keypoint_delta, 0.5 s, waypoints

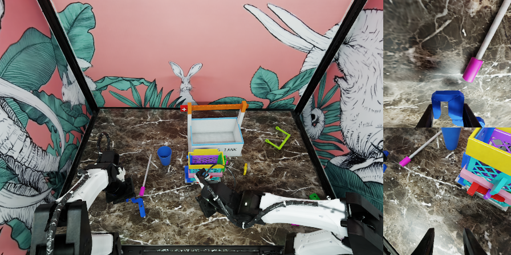R 49 762 316, -45 74 50, 80 8 60, 35. L -234 835 340, 22 97 8, 93 -23 29, 33. Camera 887, 1 76 64, 100 -1 0

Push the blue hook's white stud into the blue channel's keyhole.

R499495498485487499492495503 L515491526529472531553477572
